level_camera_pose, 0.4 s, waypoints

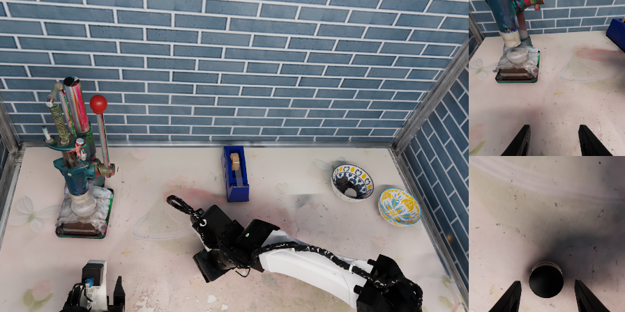R 71 865 384, -21 94 28, 79 0 61, 56. L -146 784 288, 0 39 92, 100 -1 1, 52. Camera 888, 11 77 63, 99 -14 0
R518716346479594528579500561056 L464696322500539592600499501052

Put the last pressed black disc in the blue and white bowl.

R517718347478593528579500561056
